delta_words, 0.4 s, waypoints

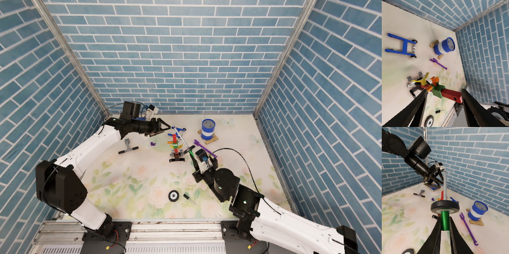R 16 517 280, -54 15 83, 82 -13 56, 15. L -124 563 454, 77 54 33, 62 -75 -24, 60. Camera 801, 1 77 64, 100 -1 0

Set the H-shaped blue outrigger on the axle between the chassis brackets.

R right 1 up 2 near 1 ccw 1 close 3 L right 4 down 38 away 48 tipaway 2 ccw 2 tipleft 11 close 7
